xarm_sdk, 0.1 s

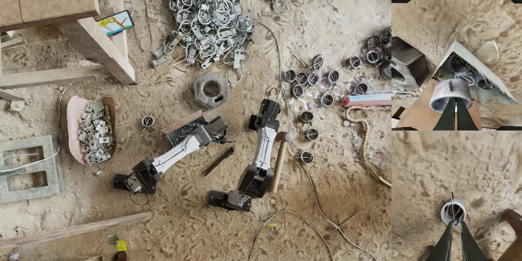R 381 -292 49, 9 -1 -100, -7 -100 0, 17. L 305 -27 111, 20 12 -97, -96 20 -17, 5. Camera 215 -27 1444, 6 1 -100, 17 -99 0
right.set_servo_cartesian([381.2, -292.1, 49.2, 179.8, -5.4, -3.9])
right.set_gripper_position(152)
left.set_servo_cartesian([305.0, -26.5, 110.5, -170.2, 9.1, -100.2])
left.set_gripper_position(45)

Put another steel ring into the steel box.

right.set_gripper_position(167)
left.set_servo_cartesian([304.7, -26.6, 109.3, -170.5, 8.9, -100.0])
left.set_gripper_position(0)
